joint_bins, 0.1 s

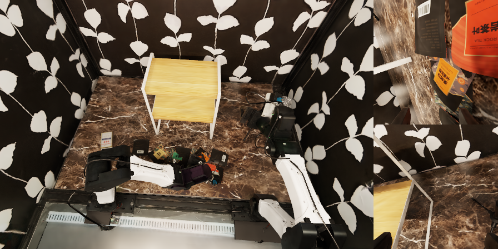R joints 1 58 46 -14 -12 18, 348 -259 258, 88 23 -42, 6 -93 -37, 94. L joints -76 104 51 -2 -39 50, 196 -59 58, 70 -30 -65, -59 26 -76, 47. Camera -117 -13 890, 52 2 -85, 6 -100 1

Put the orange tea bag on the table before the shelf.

128 128 128 128 128 128 255 126 121 132 116 127 126 148
